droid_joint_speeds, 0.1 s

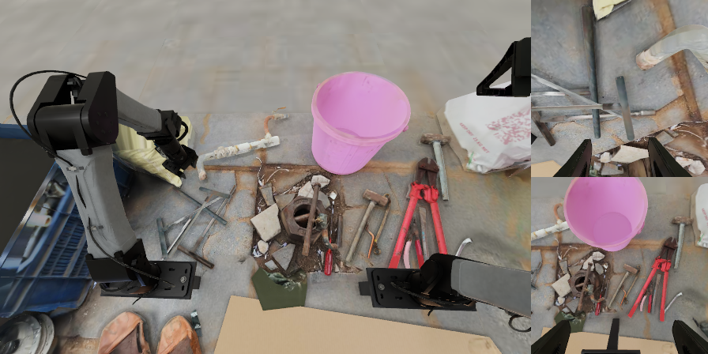R joints -14 76 99 -85 -6 -11, 269 -354 628, 48 0 -88, -1 -100 -1, 92. L joints 5 135 73 -30 1 -54, 368 341 187, -3 -2 -100, 86 -50 -1, 52. Camera -13 10 863, 47 5 -88, 3 -100 -4

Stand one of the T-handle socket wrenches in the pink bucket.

[0.00, 0.00, 0.00, 0.00, 0.00, 0.00, 0.00, 0.01, 0.36, 0.13, 0.20, 0.05, -0.28, 0.44]
